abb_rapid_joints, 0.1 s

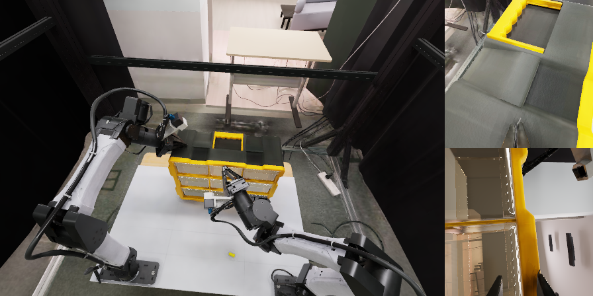R joints 57 79 33 57 24 -95, 277 -5 292, 82 54 18, -16 -9 98, 27. L joints -7 91 100 -65 46 48, 351 148 327, 32 -76 -57, -93 -36 -4, 0. Camera -86 -14 859, 63 4 -77, 9 -100 2
T_ROB_R: MoveAbsJ [57.2,78.5,32.8,56.9,23.6,-95.1], vmax, fine, tool0;
T_ROB_R: g_MoveTo 27.1;
T_ROB_L: MoveAbsJ [-6.6,91.1,100.5,-64.7,46.0,48.2], vmax, fine, tool0;
T_ROB_L: g_MoveTo 0.0;

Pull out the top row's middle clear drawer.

T_ROB_R: MoveAbsJ [56.1,78.5,33.2,55.8,22.8,-93.8], vmax, fine, tool0;
T_ROB_R: g_MoveTo 19.1;
T_ROB_L: MoveAbsJ [-6.5,91.9,100.2,-65.9,45.5,48.7], vmax, fine, tool0;
